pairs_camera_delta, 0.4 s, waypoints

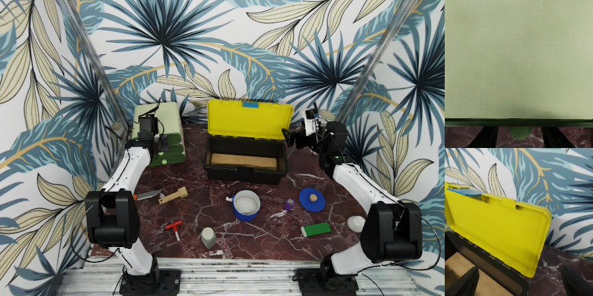R 283 -81 861, -43 -53 73, 90 -34 28, 89. L -270 -18 915, -13 -7 99, 98 -14 12, 45. Camera 904, 1 -61 -79

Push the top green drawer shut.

R: position x=+0 y=+0 z=+0 rotation rx=+0.1 ry=+0.0 rz=+0.0 | L: position x=-1 y=-5 z=+5 rotation rx=-0.1 ry=+0.2 rz=+0.6 grip=+1
